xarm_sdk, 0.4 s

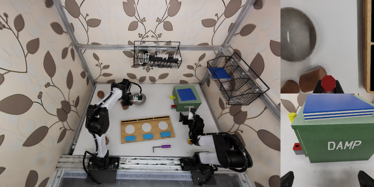R 333 -299 91, 94 -2 -33, -2 -100 -1, 93. L 397 143 132, 17 -27 -95, -99 -4 -16, 15. Camera -124 55 898, 63 1 -77, 1 -100 -1
right.set_servo_cartesian([333.2, -299.3, 90.7, -179.0, -70.5, -2.1])
right.set_gripper_position(850)
left.set_servo_cartesian([397.3, 142.8, 132.3, -170.2, -15.6, -90.5])
left.set_gripper_position(141)

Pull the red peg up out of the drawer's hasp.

right.set_servo_cartesian([333.2, -299.3, 90.9, -179.0, -70.5, -2.1])
left.set_servo_cartesian([384.6, 223.2, 106.7, -170.6, 0.0, -89.6])
left.set_gripper_position(96)
